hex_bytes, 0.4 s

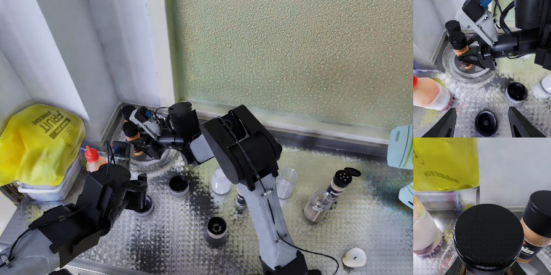R -207 733 544, -94 28 22, 23 2 97, 38. L -176 650 373, 11 56 82, 99 2 -15, 62. Camera 805, 0 80 60, 100 0 0

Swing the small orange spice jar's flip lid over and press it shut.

7AF7EC8637CE800804FFF7F27F78007FC7E0800533
